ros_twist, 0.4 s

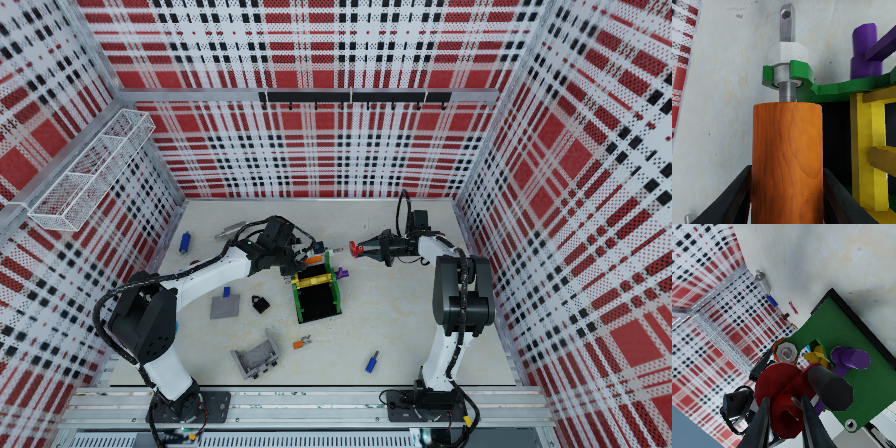R 398 -156 142, 17 93 -32, -61 -15 -78, 22. L 380 28 121, 47 -42 -77, -88 -22 -42, 48. Camera -124 -71 879, 65 0 -76, 0 -100 0

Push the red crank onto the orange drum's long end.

right_twist: {linear: {x: 0.024, y: 0.012, z: -0.025}, angular: {x: 0.02, y: -0.01, z: -0.03}}
right_gripper: {position: 0.000}
left_twist: {linear: {x: 0.000, y: 0.000, z: 0.000}, angular: {x: 0.00, y: 0.00, z: 0.00}}
left_gripper: {position: 0.003}
